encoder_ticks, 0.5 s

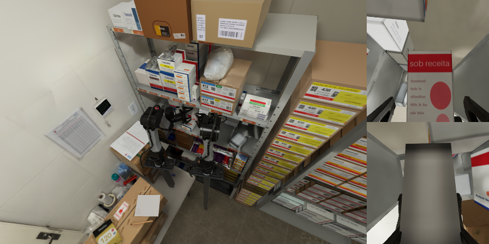R joints -3 98 21 69 -56 91, 341 -40 168, 58 81 -8, -16 2 -99, 55. L joints -6 103 29 64 49 -88, 373 -1 164, 57 -82 -11, 14 -3 99, 91. Camera -394 -204 1078, 58 21 -78, 21 -97 -11
2020,3169,2287,2830,1407,3082,55,1976,3224,2381,2779,2603,1044,91

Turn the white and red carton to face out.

2020,3169,2287,2830,1407,3082,51,1941,3250,2415,2778,2569,1038,76
